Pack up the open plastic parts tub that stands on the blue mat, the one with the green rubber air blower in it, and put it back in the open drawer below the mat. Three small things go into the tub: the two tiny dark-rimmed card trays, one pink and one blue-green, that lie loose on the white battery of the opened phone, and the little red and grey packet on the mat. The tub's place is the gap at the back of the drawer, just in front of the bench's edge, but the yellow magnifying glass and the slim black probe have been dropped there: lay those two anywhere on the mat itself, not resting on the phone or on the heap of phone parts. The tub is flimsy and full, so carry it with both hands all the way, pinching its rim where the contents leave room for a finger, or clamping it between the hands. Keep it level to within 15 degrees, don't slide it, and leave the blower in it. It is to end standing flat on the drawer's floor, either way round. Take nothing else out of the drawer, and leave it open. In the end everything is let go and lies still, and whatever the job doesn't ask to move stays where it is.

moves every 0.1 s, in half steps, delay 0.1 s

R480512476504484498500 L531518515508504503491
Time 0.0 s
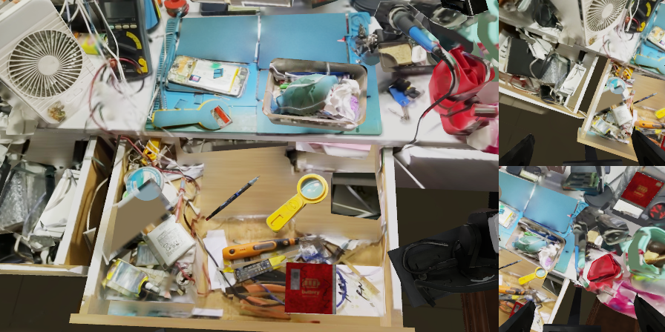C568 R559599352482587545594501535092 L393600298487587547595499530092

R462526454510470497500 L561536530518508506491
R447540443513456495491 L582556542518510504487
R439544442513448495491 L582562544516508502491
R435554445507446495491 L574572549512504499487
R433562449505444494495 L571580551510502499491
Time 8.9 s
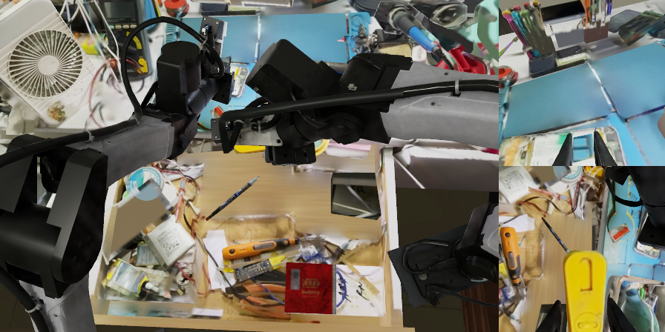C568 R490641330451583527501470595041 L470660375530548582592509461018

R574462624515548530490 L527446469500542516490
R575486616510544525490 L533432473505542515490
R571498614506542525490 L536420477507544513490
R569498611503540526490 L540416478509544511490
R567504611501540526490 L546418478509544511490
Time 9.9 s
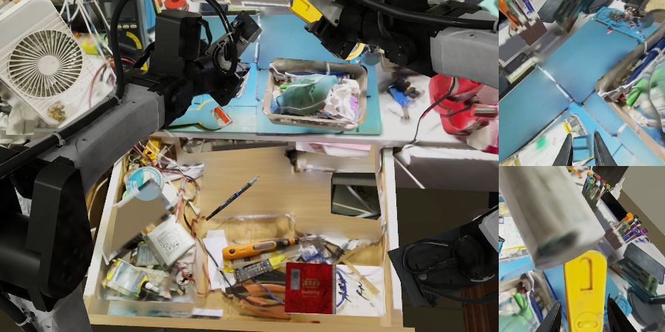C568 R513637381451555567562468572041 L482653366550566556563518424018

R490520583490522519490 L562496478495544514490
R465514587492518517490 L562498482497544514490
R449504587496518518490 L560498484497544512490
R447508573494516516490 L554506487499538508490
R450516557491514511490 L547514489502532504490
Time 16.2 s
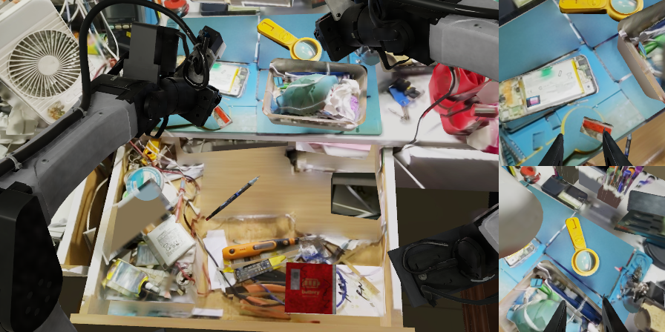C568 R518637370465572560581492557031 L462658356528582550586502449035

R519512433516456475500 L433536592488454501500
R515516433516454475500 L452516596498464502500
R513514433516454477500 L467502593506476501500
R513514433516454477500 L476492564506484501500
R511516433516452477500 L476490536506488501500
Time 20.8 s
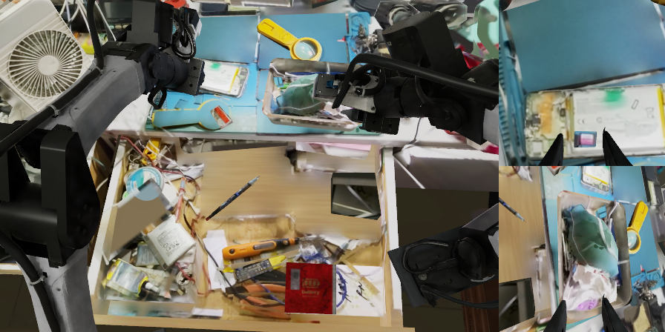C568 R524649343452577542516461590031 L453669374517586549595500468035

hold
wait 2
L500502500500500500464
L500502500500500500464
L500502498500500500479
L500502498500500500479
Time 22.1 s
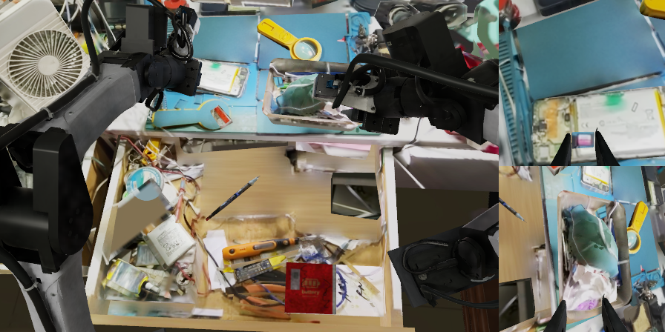C568 R524649343452577542516461590031 L452664375524576560591504458021

L534430465535548495490
L551440453524552500490
L566446446518556504490
L588438442515558508490
L607432432513558507490
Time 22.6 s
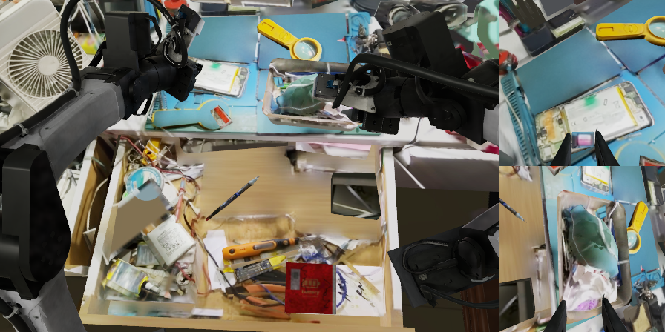C568 R524649343452577542516461590031 L457657371538569561579511439021

L629452434509560509490
L636470445507562511490
L634478467505560511490
L636484487507558511490
L623508492505552511490
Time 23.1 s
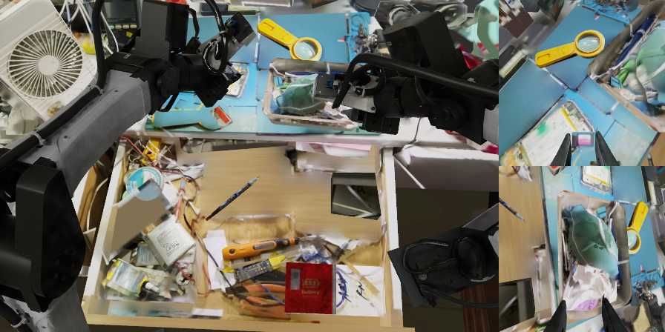C568 R524649343452577542516461590031 L481652363551573546553516416021

L613522491503548510490
L583536494503536506490
L560542498504524500490
L537532492502514498490
L527512491502510498490
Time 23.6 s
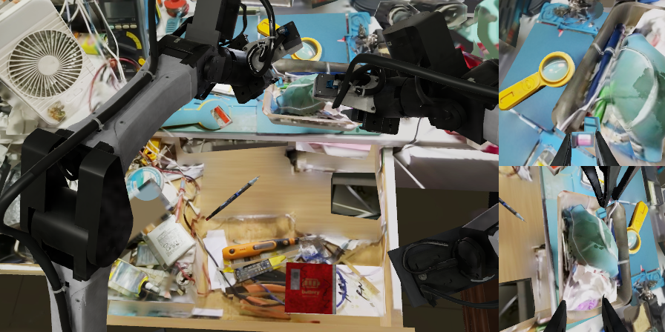C568 R524649343452577542516461590031 L494659365554575537537519409021

L521506486500510498490
L521506486500510500490
L521506486500510500490
L521506486498508498490
L521506486498508498490
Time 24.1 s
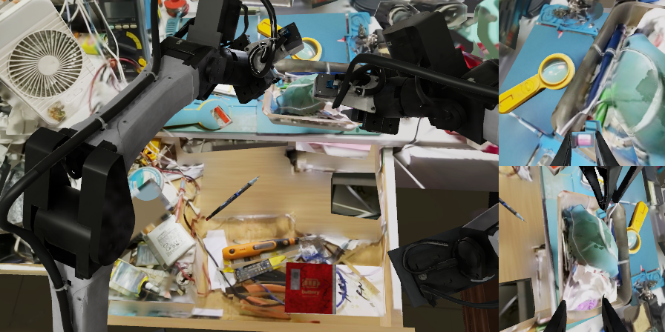C568 R524649343452577542516461590031 L494659365554575538536520409021

L521506486498508498490
L521506486498508498490
L521506486498508498490
L521506486498508498490
L519504488498508498490
L513502491500506500490
L507500495
hold
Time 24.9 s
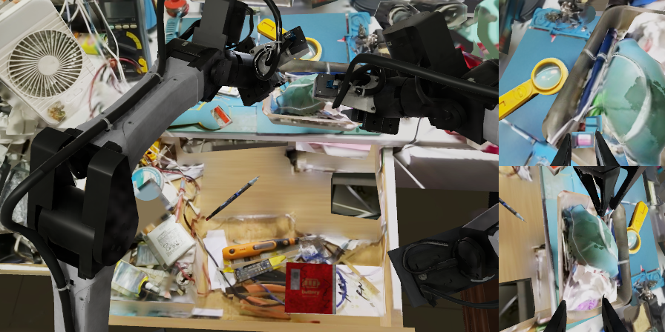C568 R524649343452577542516461590031 L496660363556575536533519408021

hold
hold
L500500498500502500514
L500500498500500500511
L500500498500500500509
hold
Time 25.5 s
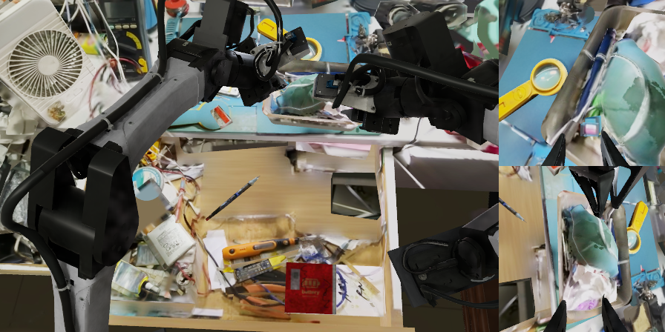C568 R524649343452577542516461590031 L497660363556575535533519408031

hold
hold
L492456495501486494500
L483412492503470490500
L473404487501456490500
L469396491503448488500
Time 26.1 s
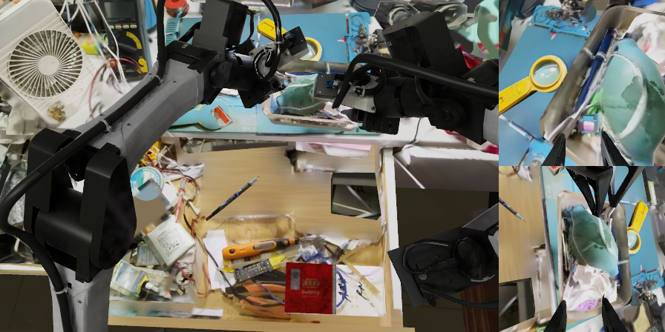C568 R524649343452577542516461590031 L495656362554575539541517410031

L463418490501444488500
L457452488495440489500
L453476485491438491506
L453480487491438491506
L455474490495438491506
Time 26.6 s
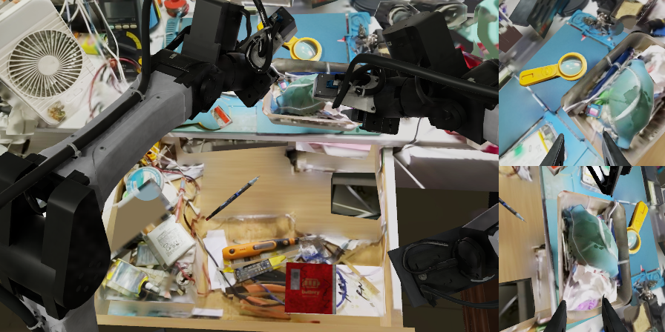C568 R524649343452577542516461590031 L491650360543574552568512427037

L455470492497438490500
L455470492497436490500
L453472489497436490500
L453474491499436490500
L453476489499436490500
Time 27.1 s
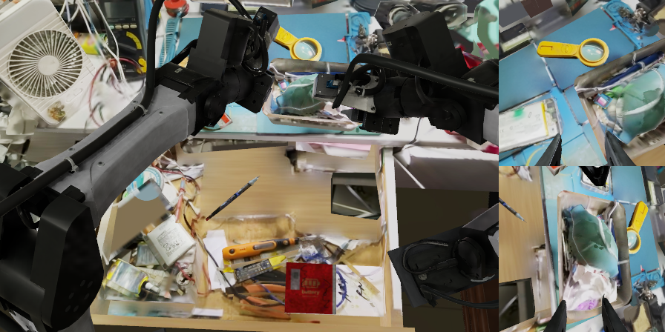C568 R524649343452577542516461590031 L486650358527575560588506453039

L453496489497436494500
L451516487492436495500
L451520485494436497500
L451524487494436497500
L453524487494436497500
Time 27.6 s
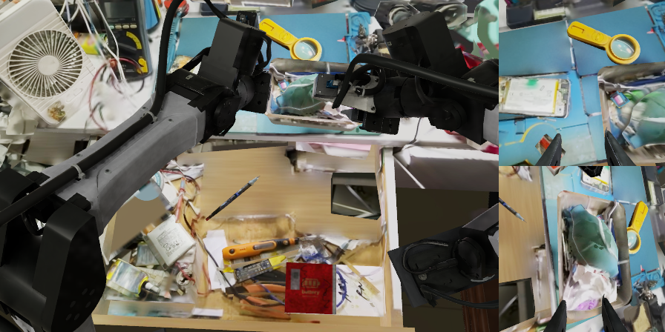C568 R524649343452577542516461590031 L482652356509578563599501485039

L453524491496436498500
L456514498500434496500
L462500502505434494500
L463496504507434495500
L463498504507436495500
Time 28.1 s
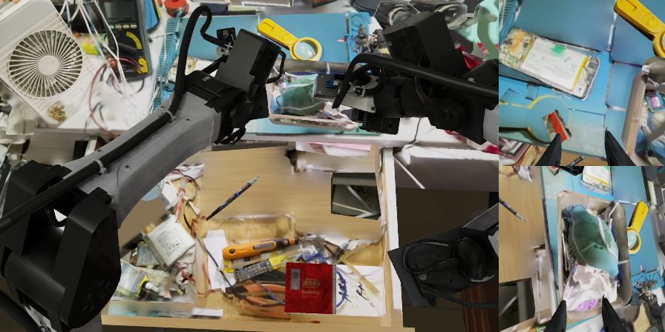C568 R524649343452577542516461590031 L476659352488582556598501520039

L462504502507436495500
L462508500509436495500
L466510503509436495500
L468514503508438497500
L471520505510454497500
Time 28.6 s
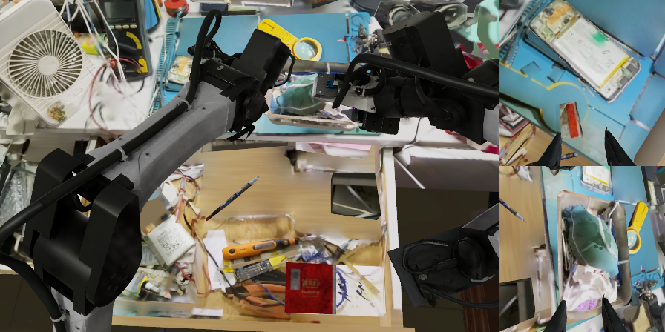C568 R524649343452577542516461590031 L471663350472584545585500553039

L473524505512470499500
L478514504510482503500
L474512497505488507500
L474508495503490508500
L474508495501492508500
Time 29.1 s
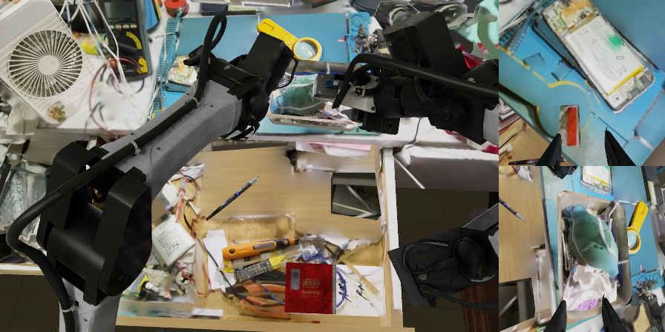C568 R524649343452577542516461590031 L470666351470583546579495561039

L476506496501492508500
L476506496501494508500
L476506496501494508500
L476506496501494508500
L476506496501494508500
L476506496501494508500
L476506496501494508500
L480502498501494508500
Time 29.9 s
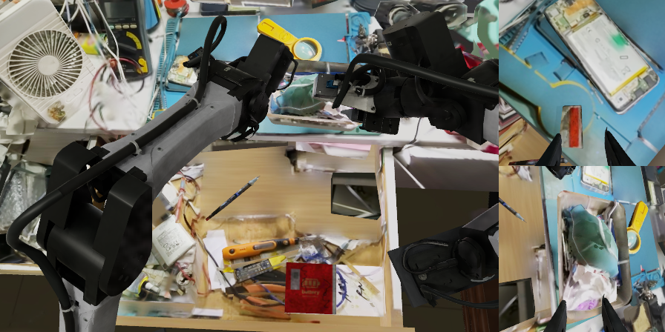C568 R524649343452577542516461590031 L469667351468583546579496562039

L486498501502496504500
L490498501
L494500499
L494500499
L494500499
L494500499
L494500499
L494500499
L494500499
L496500500
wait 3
L494504499500498504500
L490510497499498506500
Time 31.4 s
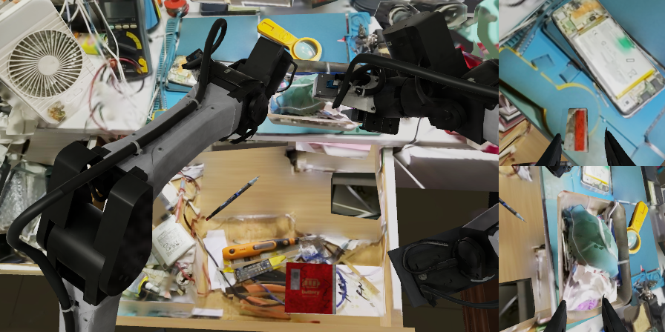C568 R524649343452577542516461590031 L468666351466582546578497563039

L490512497499498506500
L490520495497498506500
L492522497495500506500
L494522497495500506500
L496522498496500504500
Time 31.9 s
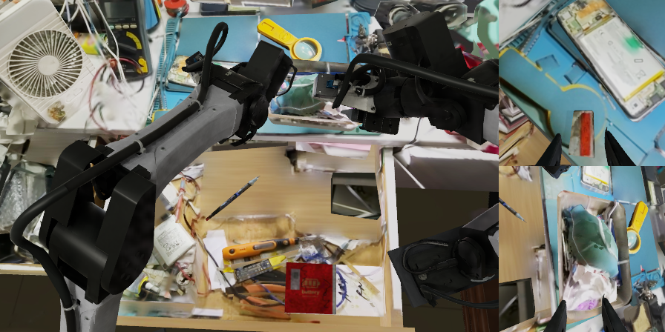C568 R524649343452577542516461590031 L467669350463581545577500563039

L496520498
L498520498496500504500
L496522496
L498522498496500504500
L498520498
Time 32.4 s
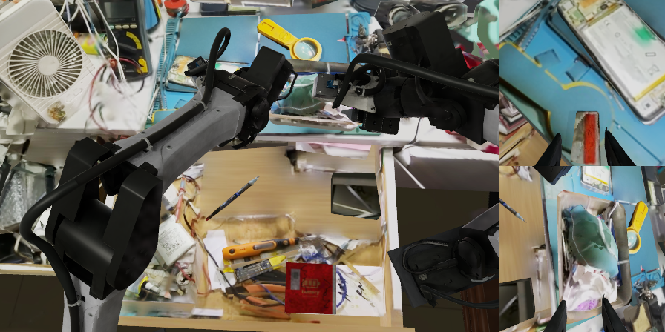C568 R524649343452577542516461590031 L466671350462582544577502563039

L500500500500500500500
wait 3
L500500500500500500460
L500500500500500500460
L500500500500500500475
L500502500500500500475
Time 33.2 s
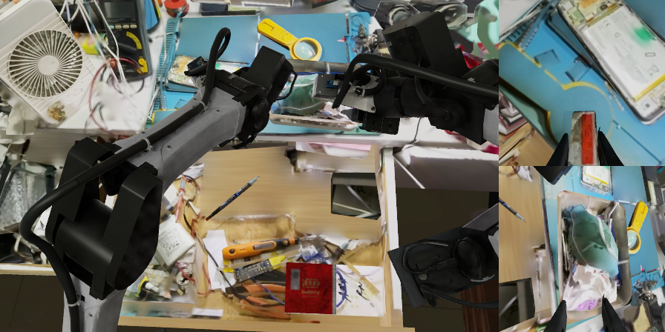C568 R524649343452577542516461590031 L466671350462582544577502563025

L500502500500500500475
L506474503504516498490
L511444507508532497490
L515436508506546499490
L521428508502554498490
L523428510502558500490
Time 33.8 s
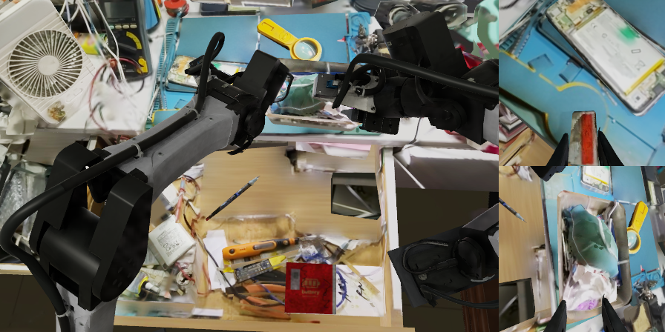C568 R524649343452577542516461590031 L468668350470580551586500550025

L523436508502560500490
L525442507502560504490
L527442507504562504490
L533438509506562505490
L535436509508562505490
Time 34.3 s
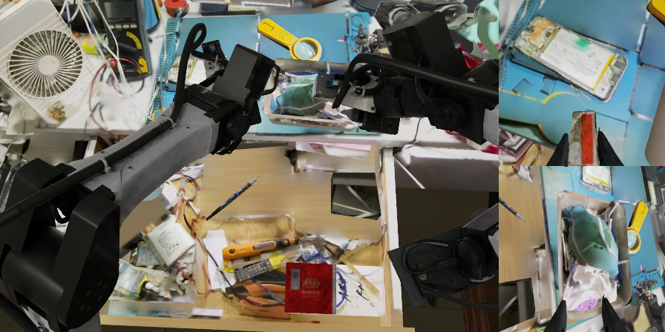C568 R524649343452577542516461590031 L471662351486580559598502519025

L537434512510562505490
L537436512510562505490
L537436512510562505490
L539436510510562505490
L541450510508564505490
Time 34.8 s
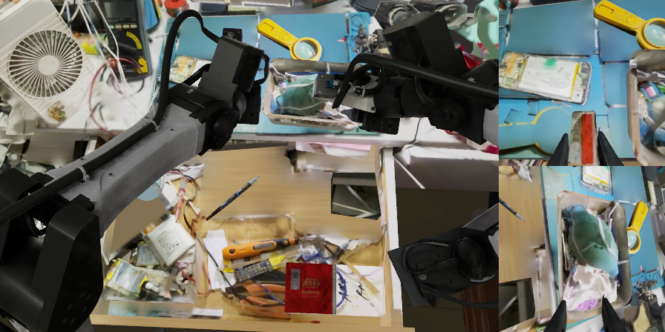C568 R524649343452577542516461590031 L476657353503578562599508485025

L543462512508564505490
L547462517510564503490
L548464521510564501490
L552460523514564501490
L556458528516564500490
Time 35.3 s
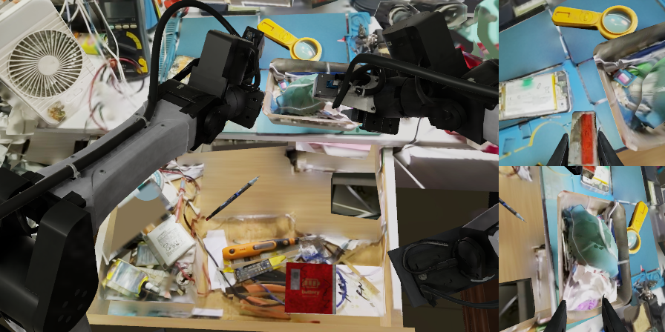C568 R524649343452577542516461590031 L481656354519579558588513454025

L556462528518564500490
L556464528518564498490
L554466527518564498490
L556464526518564498490
L556466526520566498490
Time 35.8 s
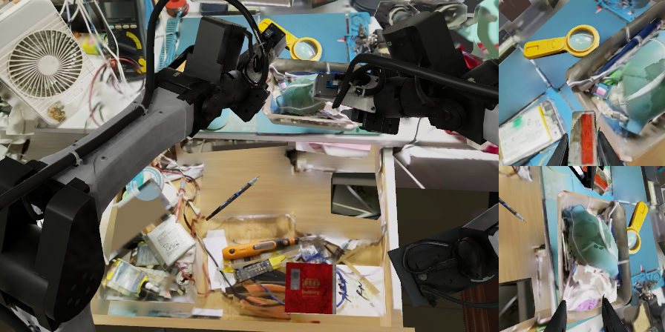C568 R524649343452577542516461590031 L488655359538576553564519426025

L556466522518566498490
L552472519518566498490
L552474519518566496490
L550480519518562496490
L549484517519558494490
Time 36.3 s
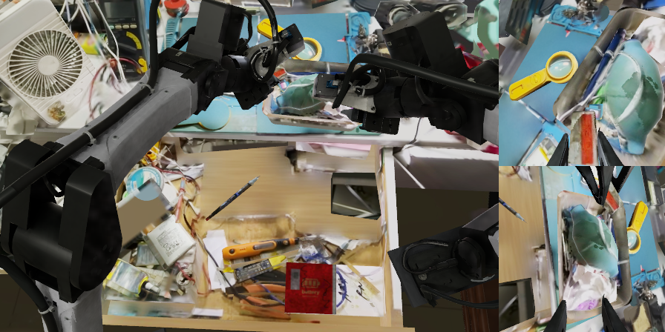C568 R524649343452577542516461590031 L494656362551574543538525411025

L543500516515542493490
L539512516511530493490
L529502513507518491490
L523484510507514491490
L517480508507510493490
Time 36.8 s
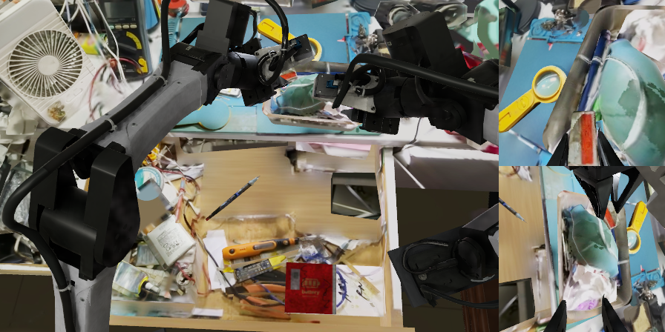C568 R524649343452577542516461590031 L498660364557573537525528407025

L517480508507510493490
L515480508505508492490
L515480508505508492490
L515480508505508492490
L515480508505508492490
L515480508505508492490
L515480508505508492490
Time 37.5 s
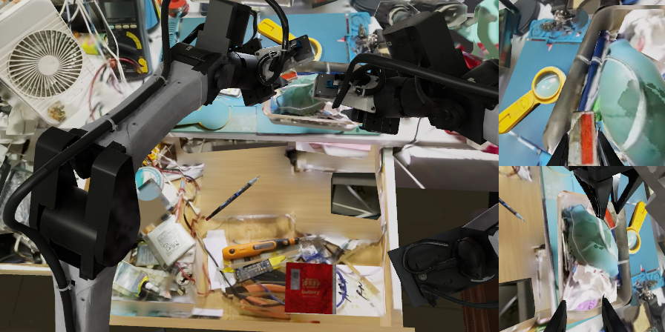C568 R524649343452577542516461590031 L498660364558573537524528407025

L514480503505508492490
L510482503505506494490
L506486503502504496490
L504486504
L504488502
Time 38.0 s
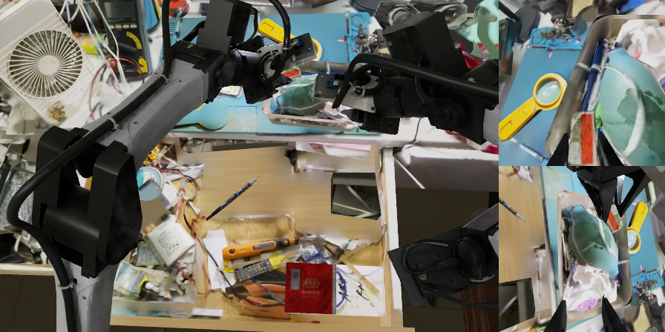C568 R524649343452577542516461590031 L500659365560571537522529407025

L502494500
L502496500
L502496500
L500496500
L500496500
L502496500
L500496500
L502496500
L502496500
L500496500
L500496500500500498514
L502496500500500498511
L500496500500500498509
L500496500
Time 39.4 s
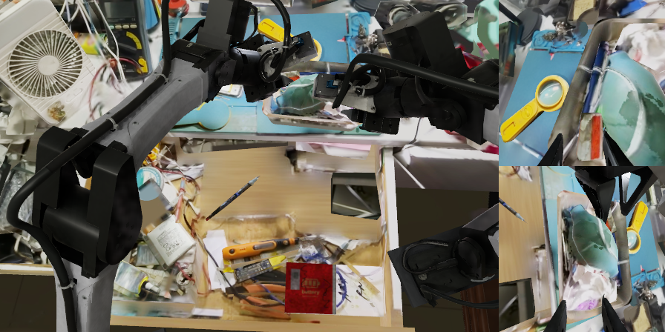C568 R524649343452577542516461590031 L500658365560571537522529407036

hold
L500496500
L494456497496488500500
L489416493492476499500
L479402486486464503500
L474392483486458503500
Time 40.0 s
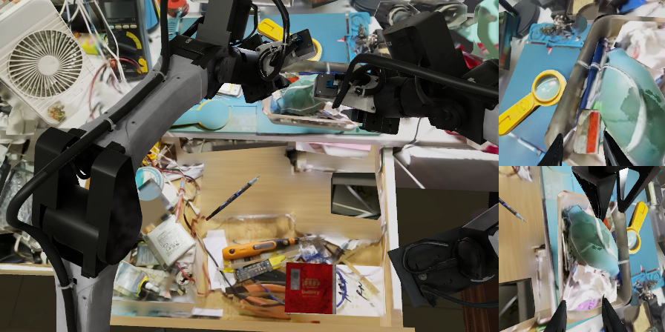C568 R524649343452577542516461590031 L498657363555576534528521406036

L459400464494460503500
L452420441500466504500
L441460410499472508493
L436494395497474510493
L440528390495476510500
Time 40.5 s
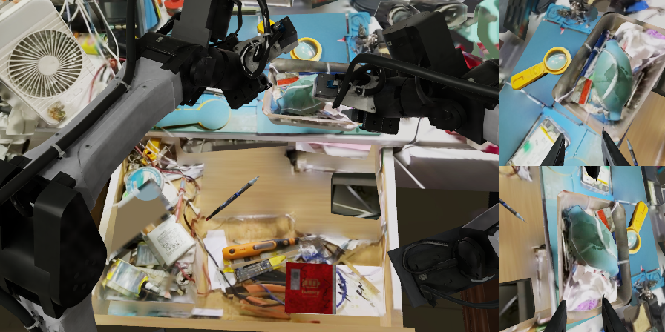C568 R524649343452577542516461590031 L487648351545580540545518413030

L446546390497478510500
L456562397497478510500
L461574404497478512500
L466592418493478513500
L469604431486478515500
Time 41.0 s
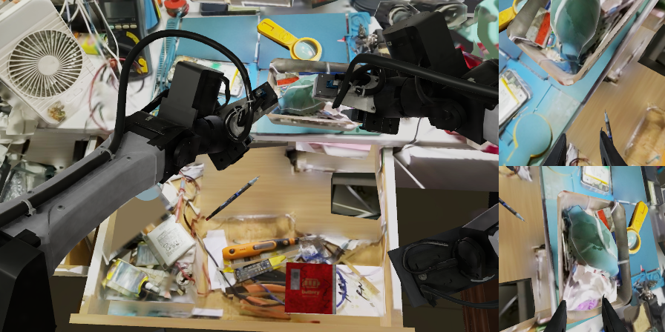C568 R524649343452577542516461590031 L479663332536583542553518417030

L469612443484478517500
L473624449484478519500
L473638449480478520500
L473636451482476520500
L477614472488482515500
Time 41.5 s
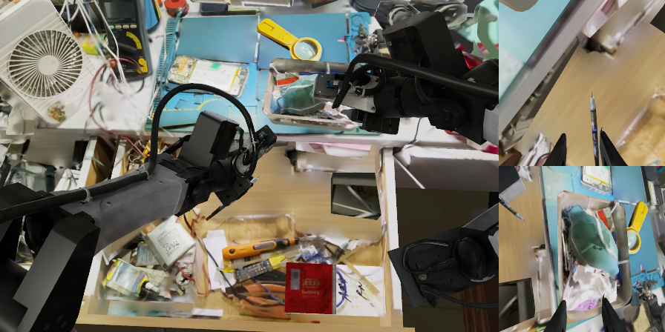C568 R524649343452577542516461590031 L476686324525590537561515422030

L479596486493486509500
L483560488495492508500
L483532484497494508500
L487508489499496506500
L487506489500496504500
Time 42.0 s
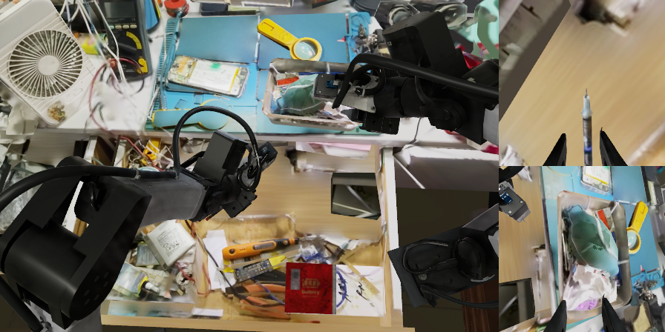C568 R524649343452577542516461590031 L475698324522591535563515424030

L487506489500496504500
L489506487500496504500
L489506485499496506500
L487508485497496506500
L487508485497496506500
L487506487497496506500
L487506487497496506500
L489506487498496504500
L489506485498496504500
L489506485497496506500
L489508485497496506500
L489506487499496506500
L487506487497496506500
L487508487497496506500
L487506487498496504500
L489506485497496506500
L489508485497496506500
L487508485497496506500
L487506487497496506500
L487506487497496506500
L489506487497496506500
L476514476491494509500
L463522464485494513500
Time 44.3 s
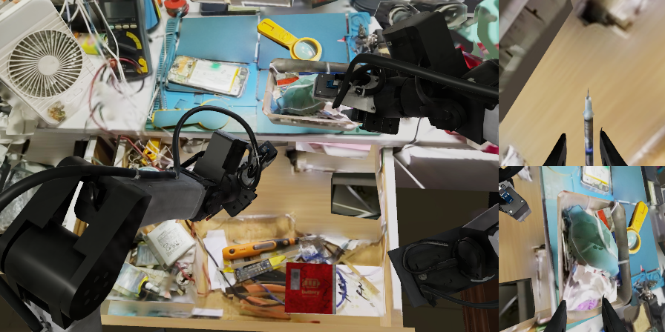C568 R524649343452577542516461590031 L475698323521591535563514424030

L467518469489494511500
L474514479493494507500
L477512484495494508500
L477512484495494508500
L479512484495494508500
L479512484495494508500
L479510484495494506500
L479510486497496506500
L479510486497496506500
L479510484497496508500
L479510484495496508500
L481510484497496506500
L481510484497496506500
L481510484497496506500
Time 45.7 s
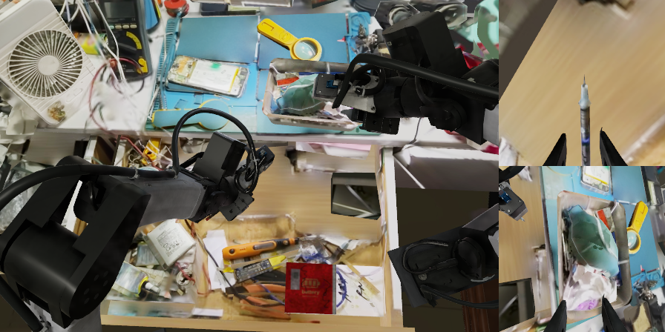C568 R524649343452577542516461590031 L473699321519593531564513424030

L481510484497496506500
L481510484497496506500
L481510484497496506500
L485506490497496506500
L490500497
L494500499
L496498500
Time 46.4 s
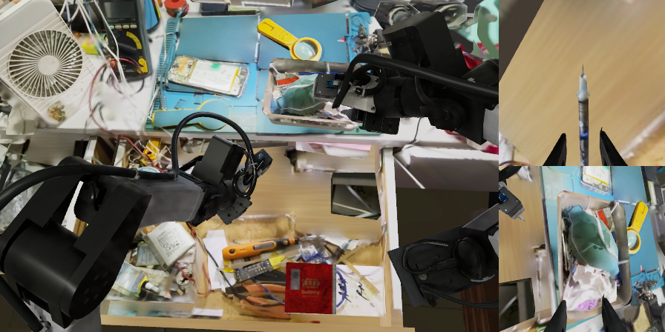C568 R524649343452577542516461590031 L471700320516594530564513424030

L496500498
L496500498
L496498498
L496500498
L496504500
L494510499
L494514501
L492518497
L495518493498498502500
L493516491
L491518487494498503500
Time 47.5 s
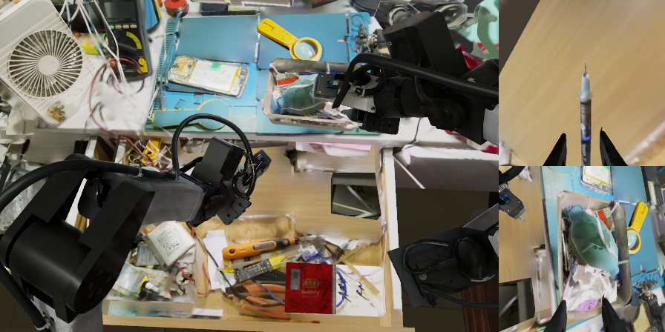C568 R524649343452577542516461590031 L471702320516594531565514425030

L490524483491498505500
L490526483491498505500
L500500500500500500500
hold
L498500498
L498498498
L498496498
L498494496
L498492496
L498492496
L498494496
L499496494
L499496494498500502470
L499496494498500502470
L498496496500500500489
